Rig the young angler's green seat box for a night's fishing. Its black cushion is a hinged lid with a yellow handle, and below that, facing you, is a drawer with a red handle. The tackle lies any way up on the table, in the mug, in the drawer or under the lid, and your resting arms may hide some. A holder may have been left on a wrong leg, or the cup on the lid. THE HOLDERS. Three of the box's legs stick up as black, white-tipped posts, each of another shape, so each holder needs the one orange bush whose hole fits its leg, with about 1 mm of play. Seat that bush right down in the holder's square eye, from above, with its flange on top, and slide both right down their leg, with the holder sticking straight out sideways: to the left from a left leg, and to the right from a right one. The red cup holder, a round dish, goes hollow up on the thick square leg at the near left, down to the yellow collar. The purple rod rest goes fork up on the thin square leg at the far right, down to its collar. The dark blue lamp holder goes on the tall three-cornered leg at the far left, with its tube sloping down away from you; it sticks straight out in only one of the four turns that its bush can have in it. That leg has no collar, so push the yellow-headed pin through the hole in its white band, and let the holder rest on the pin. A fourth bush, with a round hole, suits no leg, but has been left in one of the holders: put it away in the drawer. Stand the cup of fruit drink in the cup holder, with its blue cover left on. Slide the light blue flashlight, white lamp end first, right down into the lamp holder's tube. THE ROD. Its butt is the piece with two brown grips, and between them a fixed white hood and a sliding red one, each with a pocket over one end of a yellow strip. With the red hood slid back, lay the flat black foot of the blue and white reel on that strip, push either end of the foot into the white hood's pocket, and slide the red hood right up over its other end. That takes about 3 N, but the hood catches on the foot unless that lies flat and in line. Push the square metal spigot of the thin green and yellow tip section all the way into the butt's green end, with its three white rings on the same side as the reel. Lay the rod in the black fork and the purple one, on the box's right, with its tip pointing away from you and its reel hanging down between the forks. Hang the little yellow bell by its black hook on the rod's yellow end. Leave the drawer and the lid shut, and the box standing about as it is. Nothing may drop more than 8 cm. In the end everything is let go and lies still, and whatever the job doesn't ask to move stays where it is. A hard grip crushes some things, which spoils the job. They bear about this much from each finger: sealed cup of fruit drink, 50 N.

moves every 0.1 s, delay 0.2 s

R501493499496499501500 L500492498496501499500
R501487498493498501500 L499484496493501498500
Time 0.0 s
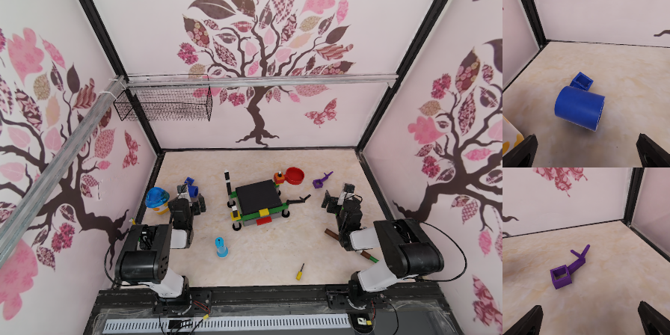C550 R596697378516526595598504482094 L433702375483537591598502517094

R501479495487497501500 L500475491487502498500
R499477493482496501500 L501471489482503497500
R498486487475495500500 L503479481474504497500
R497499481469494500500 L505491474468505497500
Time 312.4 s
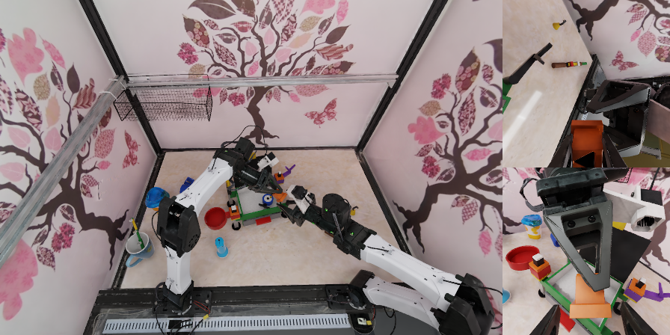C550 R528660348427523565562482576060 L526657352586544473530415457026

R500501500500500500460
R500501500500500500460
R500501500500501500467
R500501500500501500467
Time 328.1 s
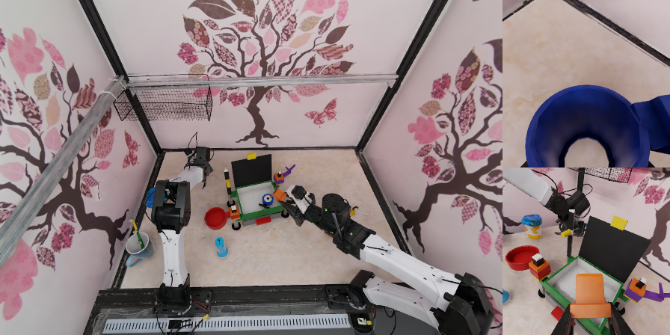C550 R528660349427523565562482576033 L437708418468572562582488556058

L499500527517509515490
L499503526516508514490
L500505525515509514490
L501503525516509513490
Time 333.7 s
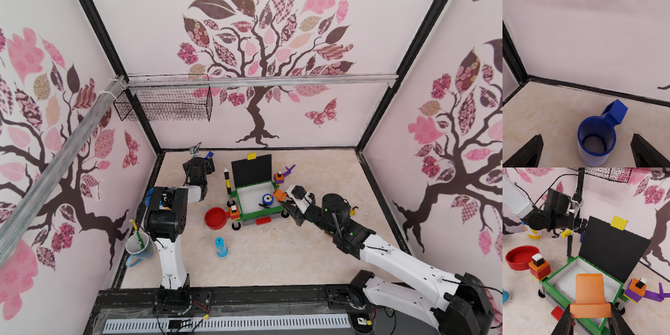C550 R528660349427523565562482576033 L438691420479529593597498523084

L507495497504531502500
L506502498504531502500
L505504499505532502500
L507509500506532503500
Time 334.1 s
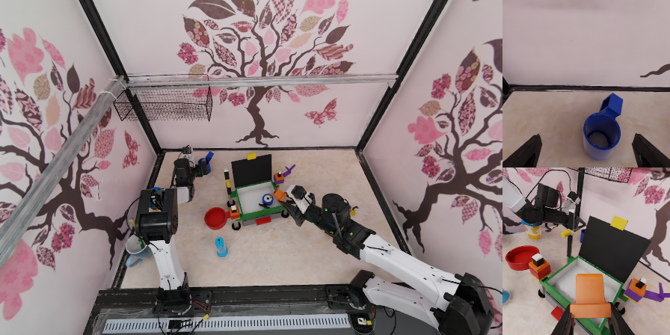C550 R528660349427523565562482576033 L435690419502529596600499498086

L511513503504525502500
L514508504504517501500
L514504505503511501500
L510503505503507501500
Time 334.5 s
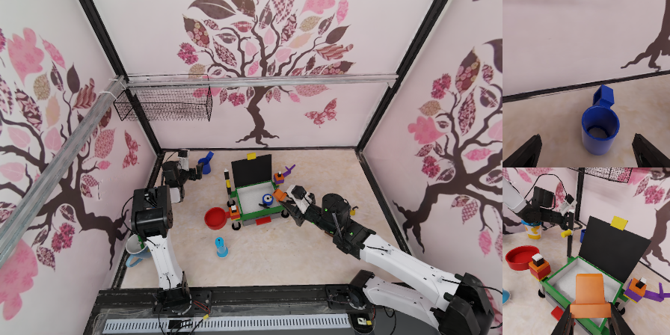C550 R528660349427523565562482576033 L434695419525527593597499474086

L508504506502505501500
L507507505502503501500
L507507506501503501500
L507507506501503500500
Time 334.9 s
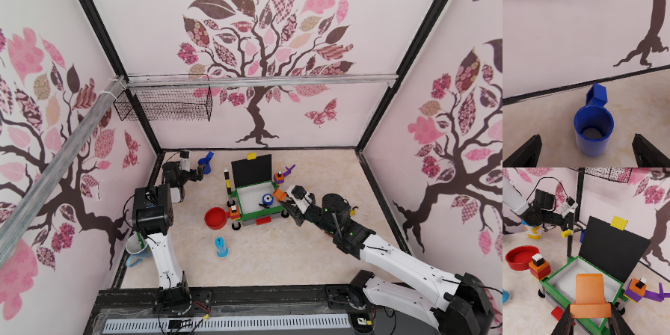C550 R528660349427523565562482576033 L435697419530526592595499469086

L506504505
L504502504
L504500504
L504499504
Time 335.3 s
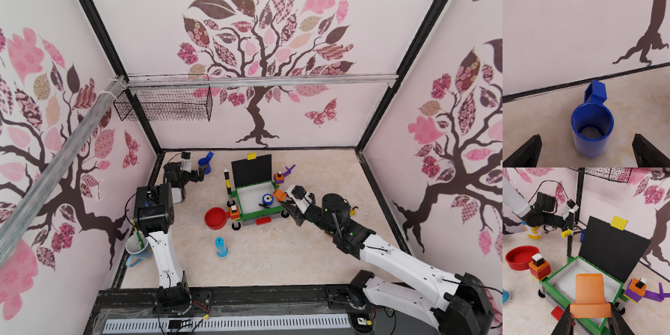C550 R528660349427523565562482576033 L436699420531527591595499468086

L504500503
L504500503
L504500502
L503500502
hold
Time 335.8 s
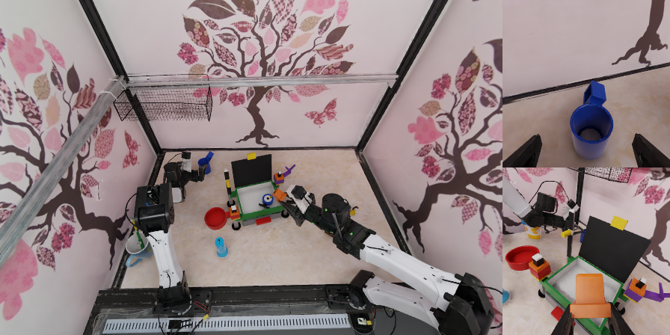C550 R528660349427523565562482576033 L437699420532526591594499467086

hold
hold
hold
hold
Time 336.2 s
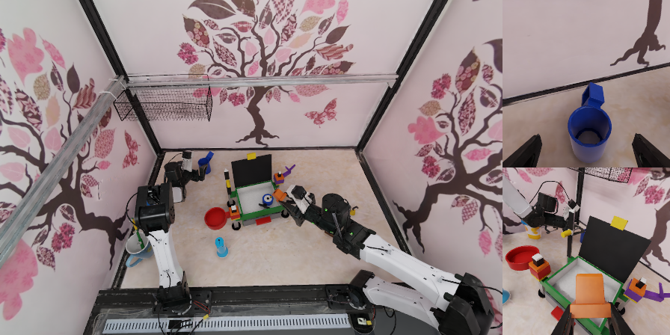C550 R528660349427523565562482576033 L437699421533525591594500466086

L503507508
L507512515
L507513515
L506514512499500500500
L502511510
L500509511
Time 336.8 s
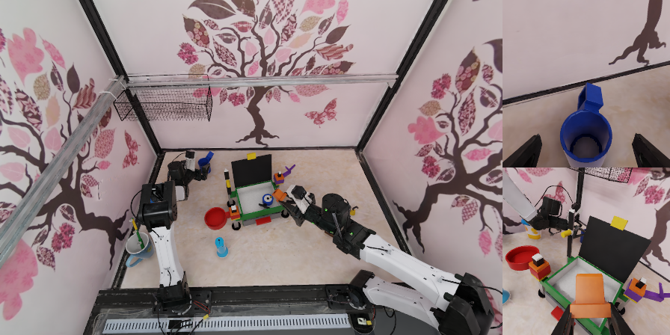C550 R528660349427523565562482576033 L440702425535525590593500464086

L501509509
L501507507
L499507506
L498507505
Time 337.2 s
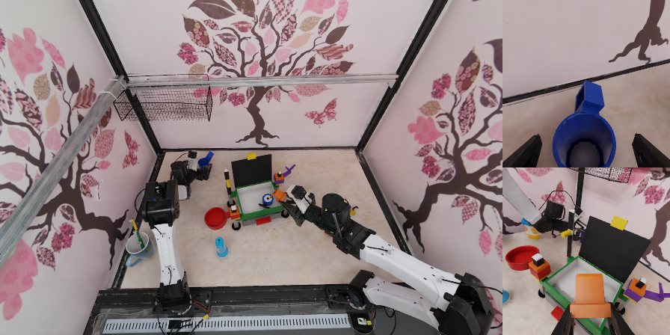C550 R528660349427523565562482576033 L441706427536526590593500463086

L497508505
L497508505
L498505504
L497502503
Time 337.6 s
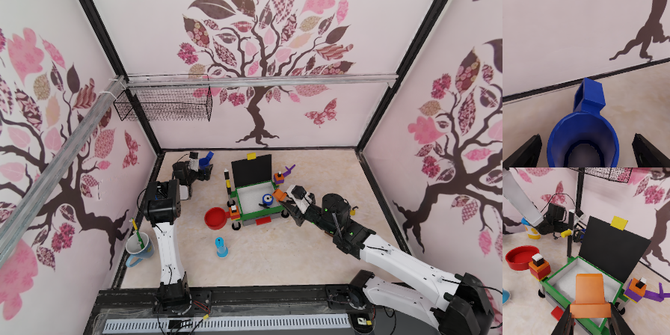C550 R528660349427523565562482576033 L442708429536526590593500463086

L497500502
L497499501
L497500501
L497501501
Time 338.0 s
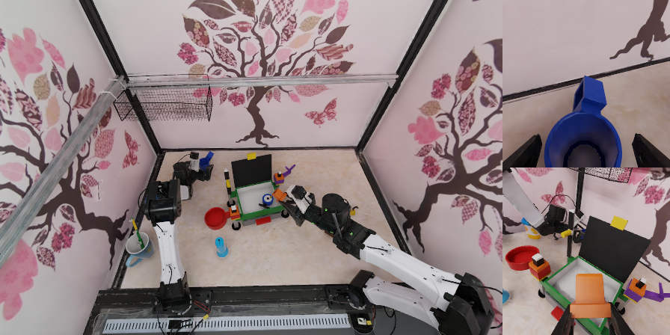C550 R528660349427523565562482576033 L442709429536525590593500463086

L497501501
hold
hold
L500501500500500500460
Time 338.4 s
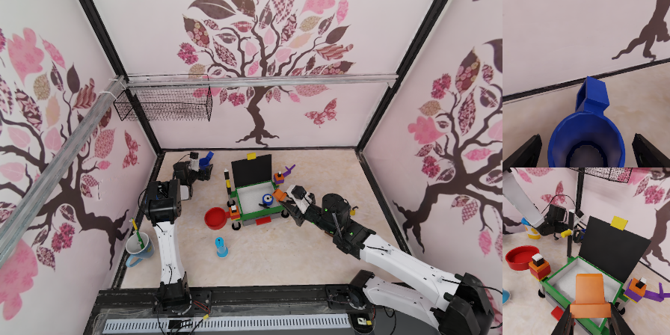C550 R528660349427523565562482576033 L441709430534526590593501464086

L500500500500501500460
L500500500500501500460
L500501499499501500460
L500501499499501500460
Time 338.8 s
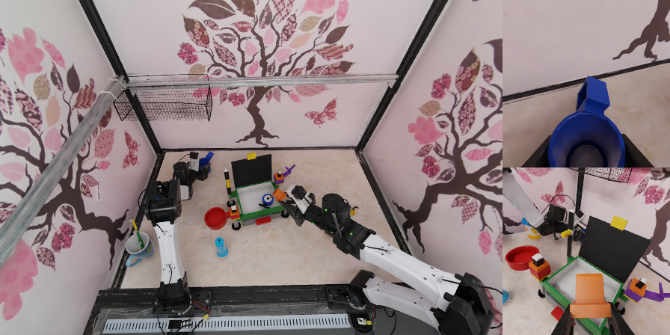C550 R528660349427523565562482576033 L441709430534525591594501465057

L500501499499501500460
hold
hold
hold
hold
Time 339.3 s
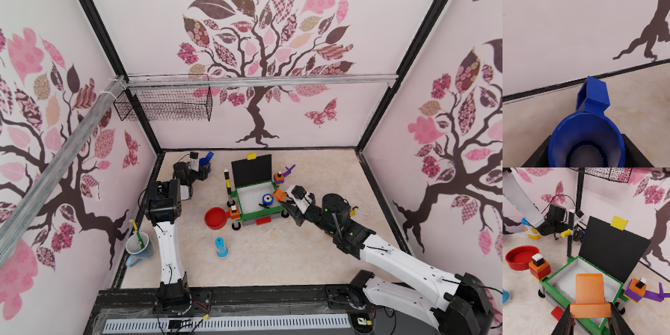C550 R528660349427523565562482576033 L441709430534526591594501465057

hold
hold
hold
R505499499502498495490 L501486499
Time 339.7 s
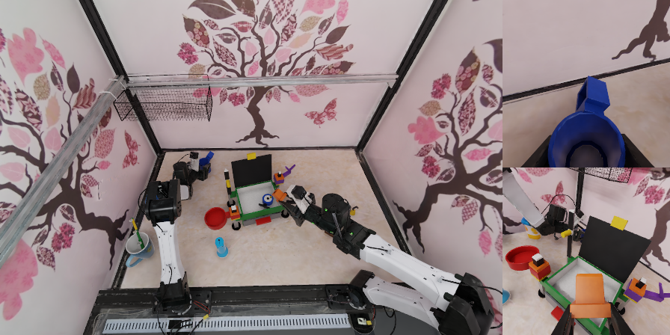C550 R528660349427523565562482576033 L442709430535526590593500464057

R509499498503496491490 L501471499
R508499498503496491490 L500470499
R506494496505493489490 L496464486500501502490
R504492495506491487490 L493459475502503504490
R504491495506491487490 L493458471503504505490
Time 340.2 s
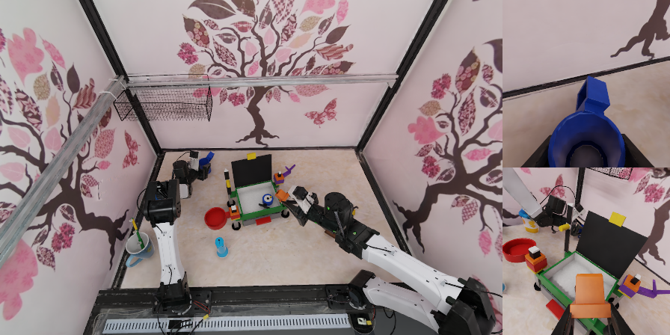C550 R531661349428527564560476577033 L442708429535530589593498464057

R503492493506490486490 L493459467505505506490
R503495491505490485490 L496464463505506507490
R504496491505489485490 L501469457504508508490
R503498492503492488490 L502473469504506506490
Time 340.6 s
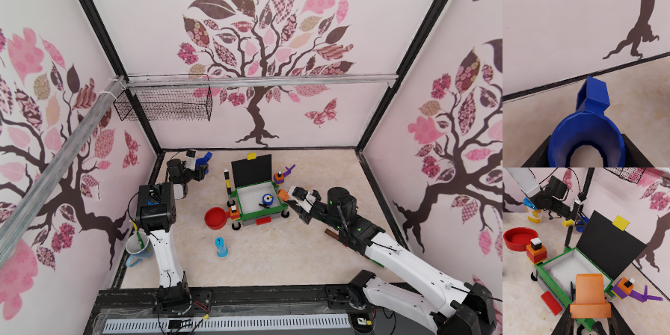C550 R532658348427531561550465579033 L441700420538532587592500460057

R502499491503491488490 L502471470506507507490
R501499488503491487490 L502472466505507507490
R501497488504490485490 L502472457504508508490
R500497490502492489490 L501473468505506506490
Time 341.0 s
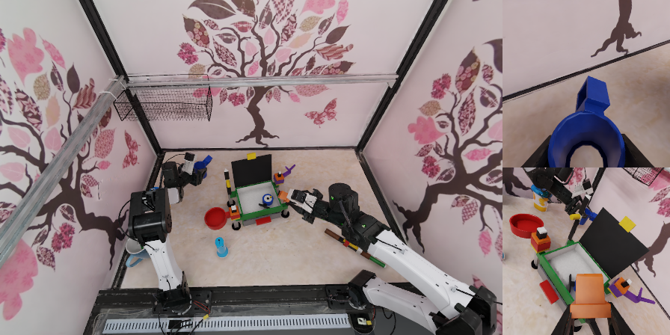C550 R533658346427538557540456580033 L442695410543534584588505453057

R499500490502491488490 L502473469506507506490
R499503489502491486490 L503477465504508507490
R498502488503490484490 L504478456503509507490
R497502490502492487490 L503479466504507506490
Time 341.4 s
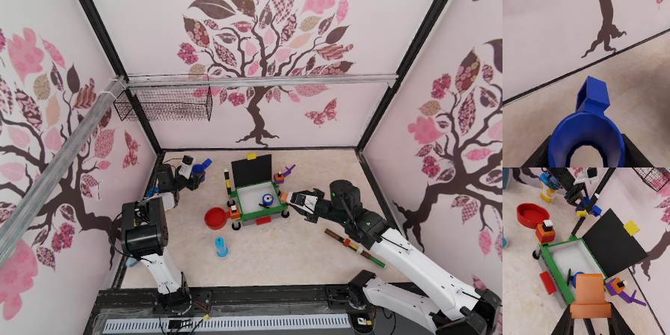C550 R533656344428543554530448580033 L442689400546535581585510448057

R498504491502492486490 L504479466504508506490
R499506491502493484490 L506483463503509506490
R498504490503492483490 L506483454502510507490
R499502489505491482490 L508479451504511507490
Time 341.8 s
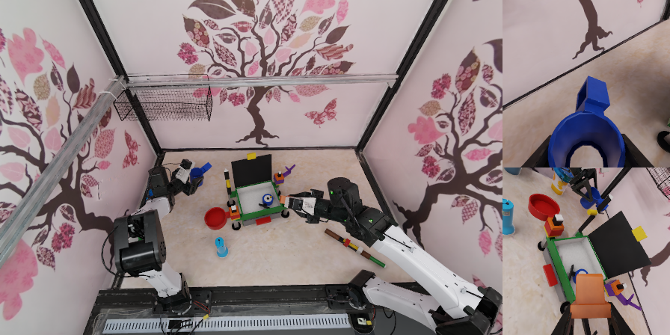C550 R533656342429549550516442580033 L443683390550536579580515442057

R500502489505491481490 L510479451504512507490
R501503490504491482490 L511485455502511506490
R502503490505491481490 L511484457502511507490
R503503489505490479490 L512482457503512507490
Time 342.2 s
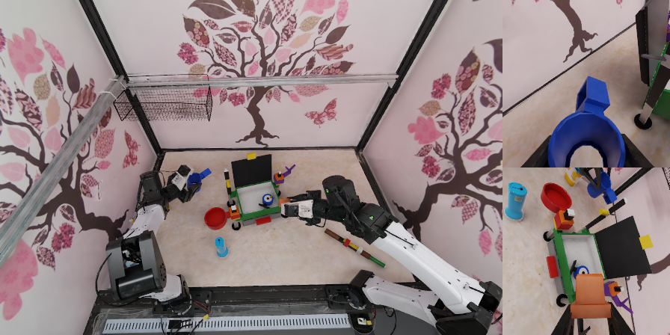C550 R531655339432556547500436577033 L445676377555537575573523435057

R502504489504492481490 L510483463503510506490
R503503489505491480490 L512482461504511506490
R504504489505490479490 L514480460505513507490
R504504491504492482490 L511481467505511506490
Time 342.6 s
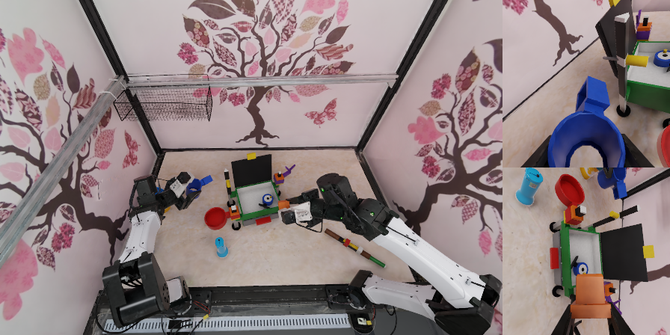C550 R530653336437563545483432571033 L447672366559540570565528429057

R504503490504492481490 L514481464506512506490
R505504489505491479490 L517483461505513506490
R504503490504492482490 L515487466504511504490
R505504491504493482490 L520485465505513504490
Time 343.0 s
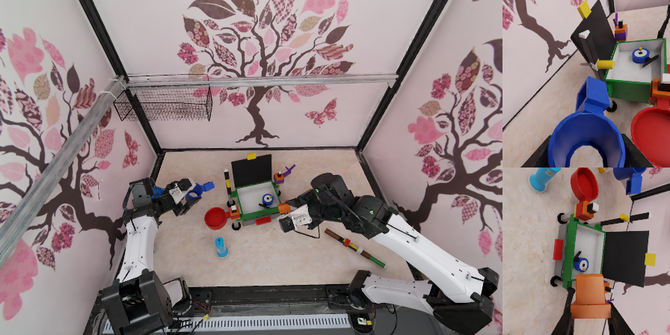C550 R530653333443569544466431565033 L450668356564542565555534424057

R506505491504493481490 L524487463505516505490
R505503491504492481490 L527487462505517505490
R504503491505491479490 L531487460506519506490
R504504490506490477490 L534489458506521507490
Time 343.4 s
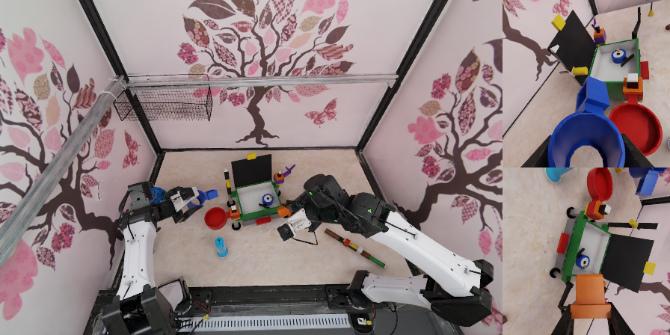C550 R529652331450575544451434557033 L454665347568544558544539419057

R504505492505492481490 L527492465505517505490
R504506493506492479490 L527495468506518506490
R504506494507491477490 L529499470507519507490
R500506495508489474490 L536504472508522508490
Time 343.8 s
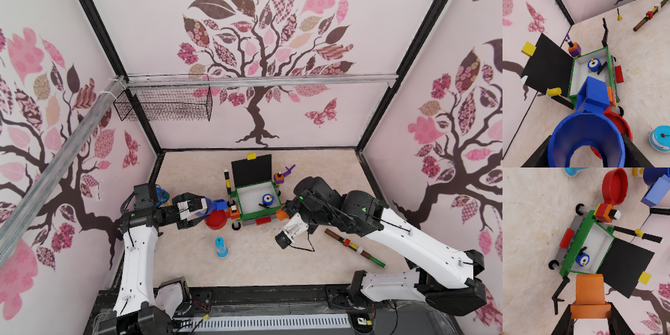C550 R528652328457579544437439547033 L463662338575547547525546415057

R501508498508489473490 L537509476510522508490
R503510501508489473490 L536515483507521507490
R504509502509489474490 L534520490505519506490
R503513501507492478490 L535520496506519505490
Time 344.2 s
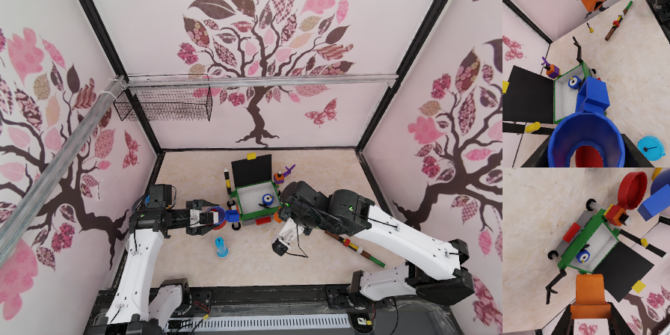C550 R525653327467582546421449535033 L474663330582549531500553415057

R501517500506494483490 L537519498509519505490
R499517499504497489490 L539518499511519504490
R497515498502499493490 L539515501513519503490
R497513499501500495490 L529512503511513501490
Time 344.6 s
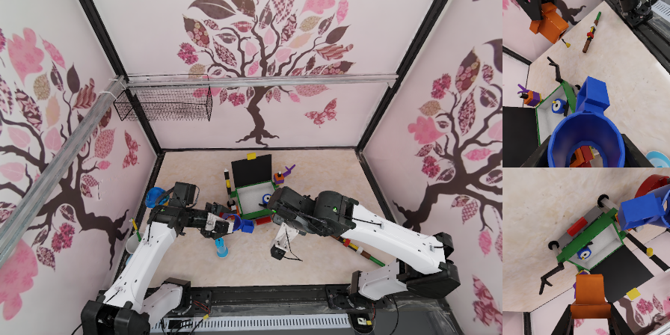C550 R524655327476583550412460525033 L487669327584552512477555420057

R499510499501500495490 L526508506511511500490
R501510500500501495490 L524503506511510499490
R503510499500501494490 L525502505510510499490
R503510499500501494490 L522498506510509499490
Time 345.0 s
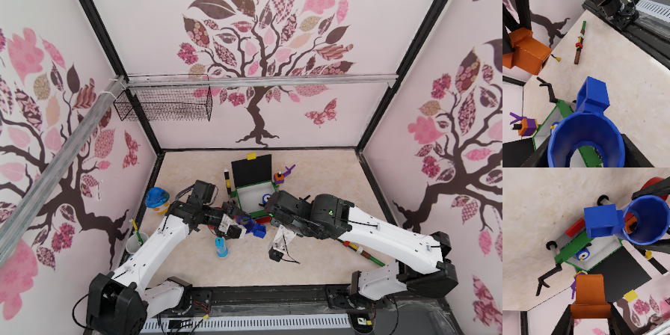C550 R522657327476583551412460523033 L497673327585553502463561430057

R503510499500501494490 L516493507510506498490
R504509499499500495490 L510488506508503498490
R504506499499500496490 L505486504506502498490
R504503499 L504485502504501499490
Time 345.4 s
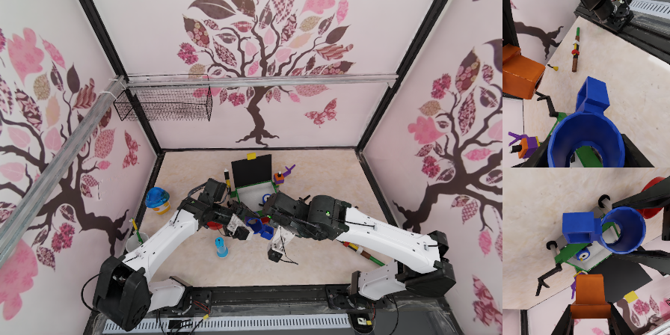C550 R522658327478583551411461523033 L504675328585553497457564437057

R503501499 L503486501503501499490
R502501500 L503489498
L502490498501501501490
L502492497
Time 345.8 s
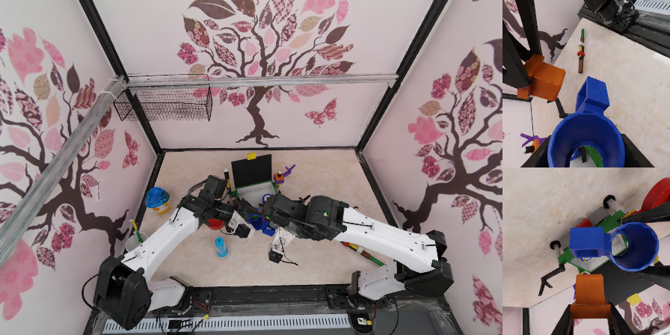C550 R523659327480584551410464524033 L505671330586552498458568440057

L501494498
L500497498
L499498498
L499498499
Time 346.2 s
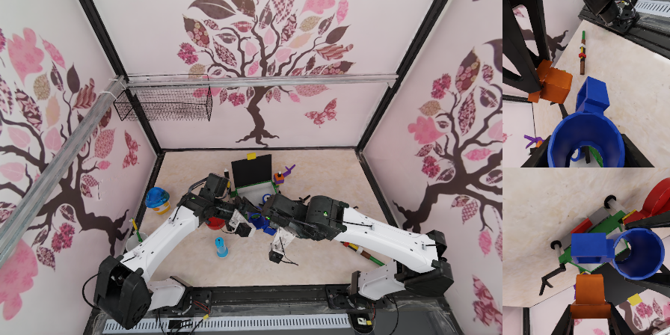C550 R523659327480584551410464524033 L506669330586552497457568441057

L500498499
L500498499
L500498499
L500498499
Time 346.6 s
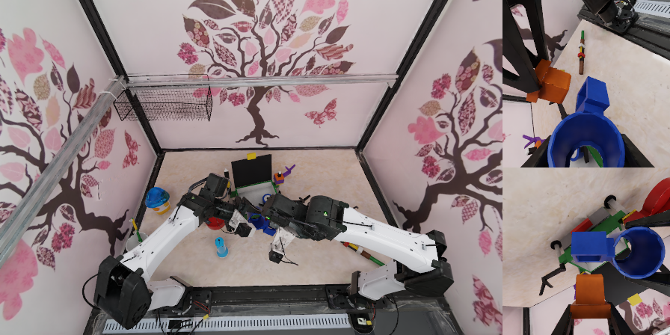C550 R523659327480584551410464524033 L506669329585552497456567440057

L500497499
L500498499
L500498500
L499498500
L499498500
L500498500
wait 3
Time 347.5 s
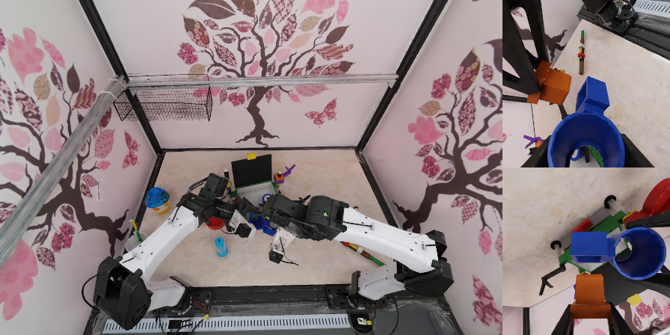C550 R523659327480584551410464524033 L506669329585553497456568441057

hold
R500500498500498503490
R500500497500496505490
R499501496500496506490
R497497496501497507490
R495496498501499506490
